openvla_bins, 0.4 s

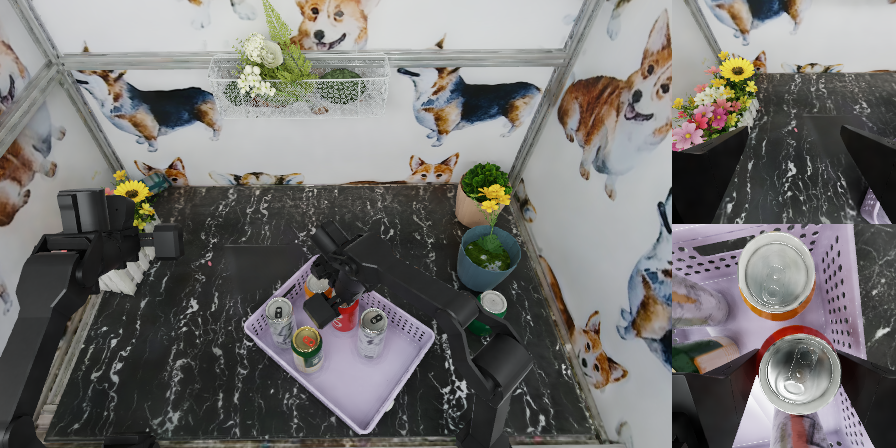R 14 168 863, -14 48 87, 77 -50 40, 61. L -359 19 751, -1 -19 98, 100 -2 1, 86. Camera 880, -1 -63 -77

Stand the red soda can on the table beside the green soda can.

143 85 86 128 149 154 58 128 128 128 128 128 128 255
